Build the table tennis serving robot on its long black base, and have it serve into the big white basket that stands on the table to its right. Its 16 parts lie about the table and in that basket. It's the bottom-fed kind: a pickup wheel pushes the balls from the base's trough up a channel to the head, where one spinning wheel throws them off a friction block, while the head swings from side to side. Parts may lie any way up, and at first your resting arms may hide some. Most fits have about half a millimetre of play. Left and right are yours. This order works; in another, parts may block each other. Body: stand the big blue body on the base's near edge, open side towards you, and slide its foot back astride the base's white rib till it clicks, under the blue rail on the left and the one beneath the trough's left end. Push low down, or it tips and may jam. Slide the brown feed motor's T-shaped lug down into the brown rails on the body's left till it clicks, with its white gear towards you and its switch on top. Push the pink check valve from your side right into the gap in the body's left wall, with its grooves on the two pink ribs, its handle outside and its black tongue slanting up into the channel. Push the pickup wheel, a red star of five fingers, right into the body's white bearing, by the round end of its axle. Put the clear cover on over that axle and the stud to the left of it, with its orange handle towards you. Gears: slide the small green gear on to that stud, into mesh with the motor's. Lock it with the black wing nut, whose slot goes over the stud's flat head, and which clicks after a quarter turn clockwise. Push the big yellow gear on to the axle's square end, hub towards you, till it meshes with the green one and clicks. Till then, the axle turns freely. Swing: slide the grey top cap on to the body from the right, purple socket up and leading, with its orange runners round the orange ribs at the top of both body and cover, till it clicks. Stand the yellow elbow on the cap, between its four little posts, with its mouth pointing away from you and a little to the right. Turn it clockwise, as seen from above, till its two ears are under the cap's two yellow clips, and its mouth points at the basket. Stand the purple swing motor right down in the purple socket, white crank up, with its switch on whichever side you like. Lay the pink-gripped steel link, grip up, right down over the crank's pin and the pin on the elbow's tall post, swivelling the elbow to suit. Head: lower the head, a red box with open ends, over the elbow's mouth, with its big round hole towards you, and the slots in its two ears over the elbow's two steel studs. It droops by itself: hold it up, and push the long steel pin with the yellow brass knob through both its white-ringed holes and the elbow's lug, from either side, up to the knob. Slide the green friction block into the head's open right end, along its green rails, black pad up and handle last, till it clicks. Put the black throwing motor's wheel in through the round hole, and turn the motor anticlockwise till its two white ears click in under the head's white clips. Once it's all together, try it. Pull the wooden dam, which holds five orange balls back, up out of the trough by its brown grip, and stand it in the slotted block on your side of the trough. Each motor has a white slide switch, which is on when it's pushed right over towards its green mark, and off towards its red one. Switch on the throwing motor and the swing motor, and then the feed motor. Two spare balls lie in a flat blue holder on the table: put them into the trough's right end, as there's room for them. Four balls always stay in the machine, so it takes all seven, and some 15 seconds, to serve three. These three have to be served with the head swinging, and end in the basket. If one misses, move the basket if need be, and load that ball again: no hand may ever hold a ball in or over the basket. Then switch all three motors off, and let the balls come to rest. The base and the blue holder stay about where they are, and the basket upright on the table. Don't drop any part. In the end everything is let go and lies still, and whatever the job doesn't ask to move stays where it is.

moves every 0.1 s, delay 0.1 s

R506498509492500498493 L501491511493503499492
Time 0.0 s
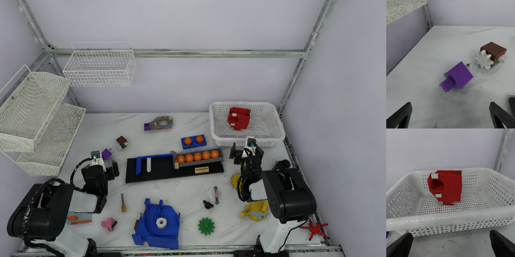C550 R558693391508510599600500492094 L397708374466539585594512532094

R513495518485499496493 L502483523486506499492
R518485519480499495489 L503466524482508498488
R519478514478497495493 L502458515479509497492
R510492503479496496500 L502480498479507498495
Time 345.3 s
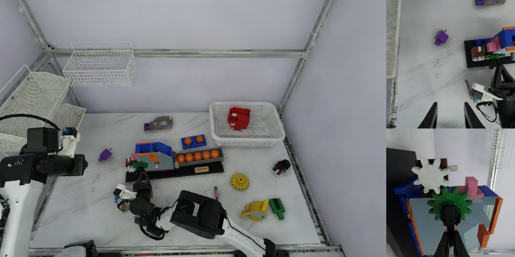C550 R445702358484502599499400502007 L405661342498586550600501503031

R500500504
hold
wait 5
R500501501499500507493
R500501501498500513493
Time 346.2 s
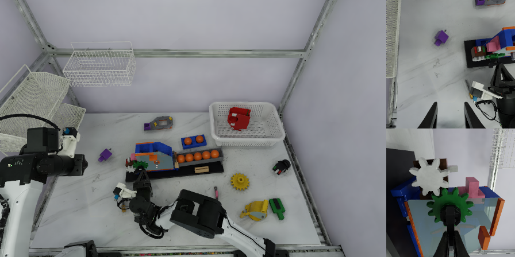C550 R445702359485502599500400502007 L405661342498586550600501503031

R500502500498500518493
R500503500498500521493
R500503500497500523493
R500503500497500524493
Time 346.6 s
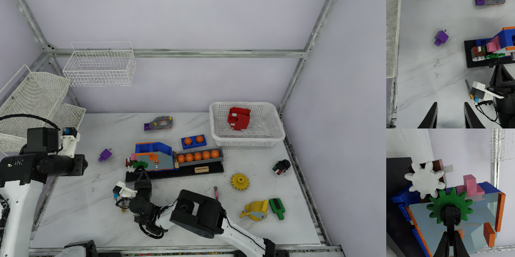C550 R445702359484502599515401505007 L405661342498586550600501503031

R499503500497500525493
R499503500497500525493
R499503499497500525493
R498502499497500524493
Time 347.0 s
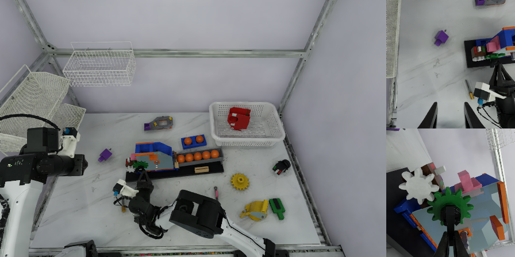C550 R445703359484502599540409508007 L405661342498586550600501503031

R498502499497500524493
R498502499497500524493
R498502499497500525493
R498502499498500525493
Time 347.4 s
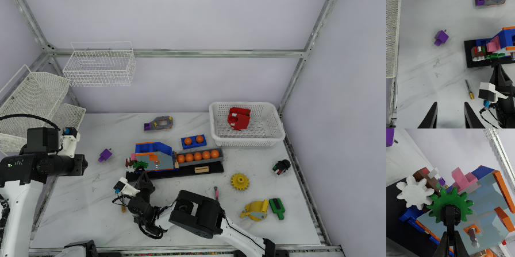C550 R444703359484501599559420510007 L405661342498586550600501503031

R497502499498500525493
R497502499498500525493
R497501499497499525493
R497501499497499525493
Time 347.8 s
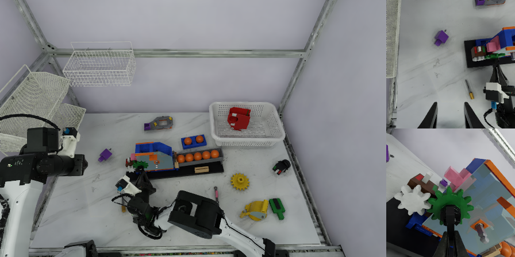C550 R444703359485500599574434512007 L405661342498586550600501503031

R497501499497499524493
R497501499497499524493
R497501499497499524493
R497501499498499525493
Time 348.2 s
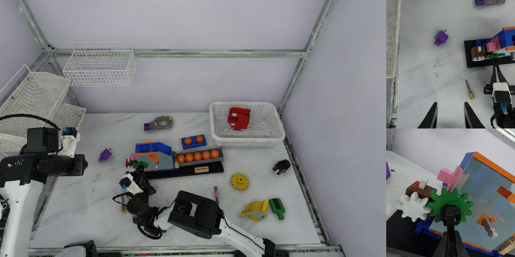C550 R444704359484500599588455514007 L405661342498586550600501503031

R496500499498500525493
R496500499498500525493
R496500499497500525493
R496499499497499525493
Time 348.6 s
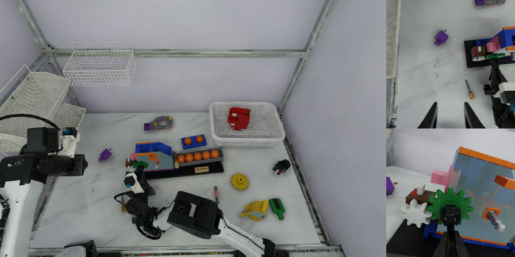C550 R443704358485499599596477514007 L405661342498586550600501503031

R496499498497499524493
R497499498497499524493
R498499499498499517493
R498499499499500511493
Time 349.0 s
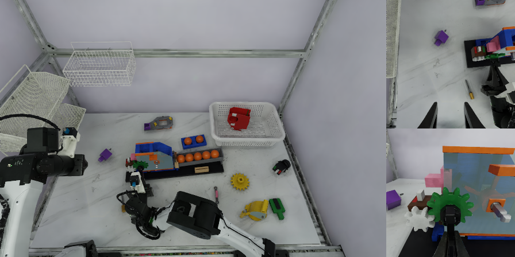C550 R443704358485498599599499515007 L405661342498586550600501503031

R499499499500500505493
hold
hold
hold
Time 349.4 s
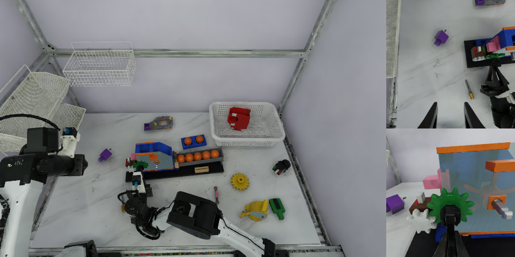C550 R443704358485498599599503515007 L405661342498586550600501503031

R500499499500500501523
R500499499500500501523
R500499499500500501518
R499500497
R498500496
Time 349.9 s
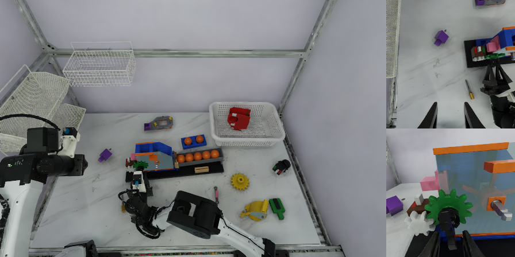C550 R443703359486498599599504514029 L405661342498586550600501503031

R499500496
R499500497
R499500497
R499500496
R498500496
R499500496
R499500497
R499500497
R499500496
R498500496
R498500496
R499500496
R499500496
R499500497
R499500497
R499500496
R499500496
R499500496
R499500496
R499500496
R499500497
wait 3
R503501493
R507501488500501500500
R508501482
R507498479
R505493482
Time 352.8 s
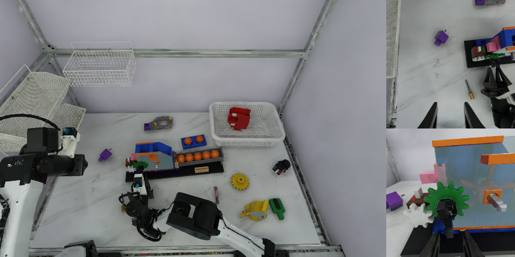C550 R444706356485499599599503515029 L405661342498586550600501503031

R504490485
R504487489501501503500
R503487489
R502486489
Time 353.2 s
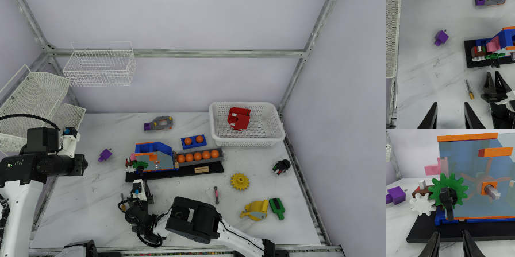C550 R444707352485499599599502515029 L405661342498586550600501503031

R501485488
R501485488
R502486491
R503486495
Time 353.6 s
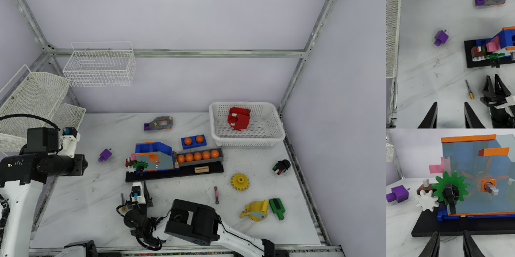C550 R444707349485499599599502515029 L405661342498586550600501503031

R504486497
R504486498
R504486498
R503486498
R503485498
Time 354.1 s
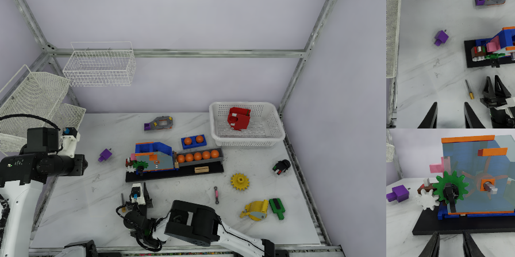C550 R444707348485499599599502515029 L405661342498586550600501503031

R502486498
R501488498
R501489498
R501489498
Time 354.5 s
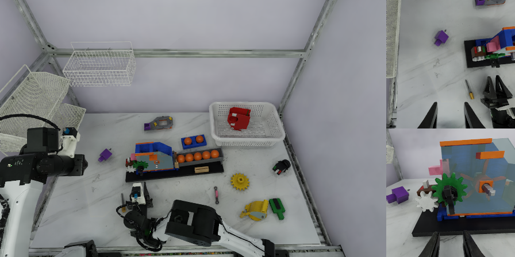C550 R444706348485499599599502515029 L405661342498586550600501503031

R501489498
R501489498
R501489498
R501490498
R500494499
hold
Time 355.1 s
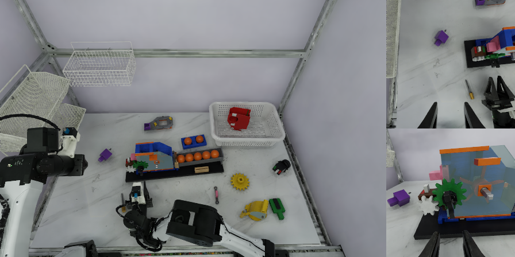C550 R444703348486498599599504514029 L405661342498586550600501503031

hold
R500502500
R500502500
R500502500
R500502500
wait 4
R506481492500499499500
R511460483
R517439484499499498500
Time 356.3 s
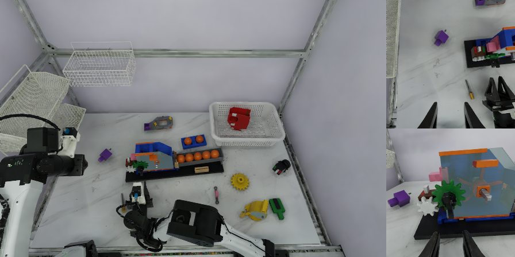C550 R446702347485498599599503515029 L405661342498586550600501503031

R519424491
R526427500499501497500
R532440504499501493500
R535459519497501484500
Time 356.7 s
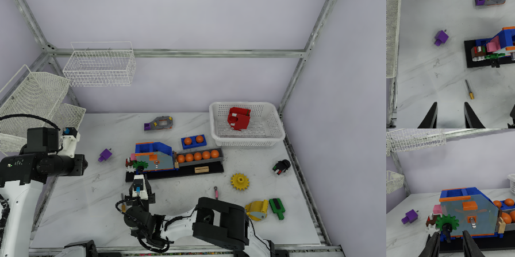C550 R452675342484497599598509517029 L405661342498586550600501503031

R537471535495501478500
R532487544493500475505
R526501544491498474505
R517510540490496473500
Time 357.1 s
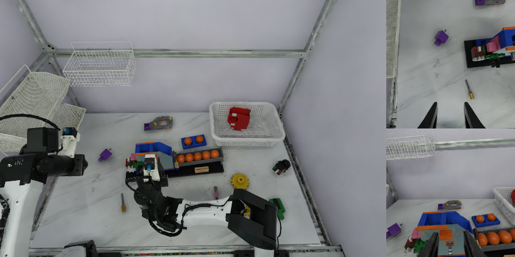C550 R464662353489501599599499511032 L405661342498586550600501503031

R507511527492496479500
R509506525491495482500
R516501527491496484500
R523497532490497484500
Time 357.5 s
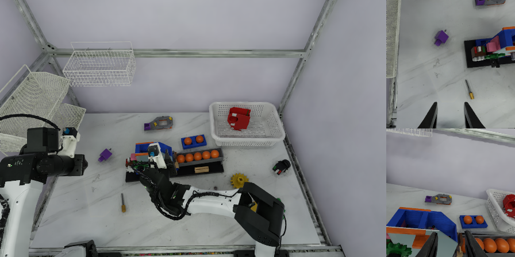C550 R469667363488514598597479515033 L405661342498586550600501503031

R519494526492498488500
R520496522491497488500
R523499520489497488500
R530500523487497487500
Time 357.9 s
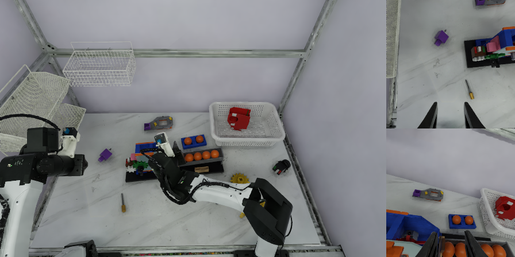C550 R477667372490524597594469517033 L405661342498586550600501503031

R525497520490498490500
R527498515489498491500
R529500512487497490500
R535500513485497490500
